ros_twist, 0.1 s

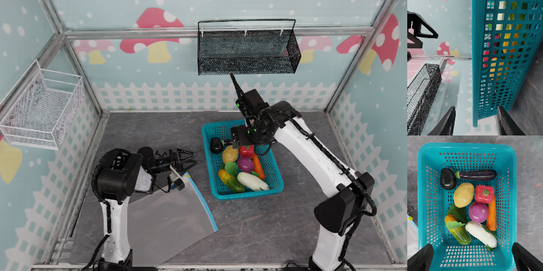R 380 -103 237, 43 4 -90, 13 -99 1, 93. L 394 90 102, 25 -97 0, -1 0 -100, 50. Camera -121 48 887, 63 0 -78, 0 -100 0

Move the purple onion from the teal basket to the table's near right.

right_twist: {linear: {x: 0.000, y: 0.000, z: 0.000}, angular: {x: 0.00, y: 0.00, z: 0.00}}
right_gripper: {position: 0.093}
left_twist: {linear: {x: 0.000, y: 0.000, z: 0.000}, angular: {x: 0.00, y: 0.00, z: 0.00}}
left_gripper: {position: 0.049}
